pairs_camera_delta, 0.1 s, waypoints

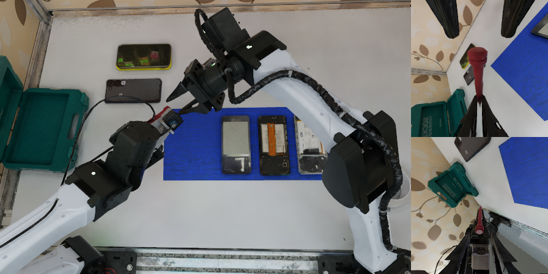R -61 -71 735, -76 41 50, 63 68 39, 36. L -140 -22 775, 3 -52 85, 63 67 39, 10. Camera 847, -6 -37 -93

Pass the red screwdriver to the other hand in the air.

R: position x=-29 y=+8 z=+20 rotation rx=+0.3 ry=-0.3 rz=-0.5 grip=-1 | L: position x=+0 y=+0 z=+1 rotation rx=-0.5 ry=-0.1 rz=-0.5 grip=-7
